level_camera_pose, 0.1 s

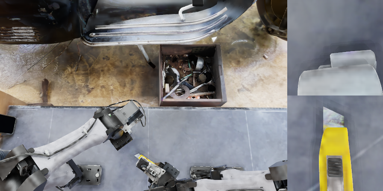R 29 837 -24, -36 85 38, 59 -11 80, 28. L -111 836 102, -2 100 -1, 61 1 -79, 66. Camera 881, -1 96 30, 100 1 0
R507709244464585538559489580028 L472709275498600499561501421066

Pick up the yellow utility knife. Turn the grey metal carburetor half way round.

R501704245451580535554496584000 L471709276499600499594501466026
